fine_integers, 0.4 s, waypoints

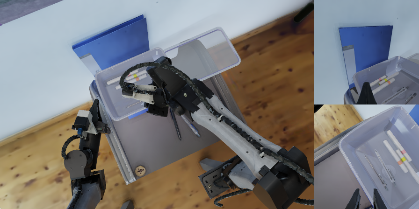R 346 -78 139, 29 46 -84, 81 -59 -4, 21. L 404 56 167, 83 -56 -2, -56 -83 0, 0. Camera 206 -47 864, 15 -8 -98, -47 -88 0
34589,-7820,13945,-24696,-12327,-7045,2118,40383,5587,16690,18999,-5803,18618,0

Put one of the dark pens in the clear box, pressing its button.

24948,-12047,14679,-28622,-4876,-8711,2241,40366,5563,16690,18988,-5818,18607,0
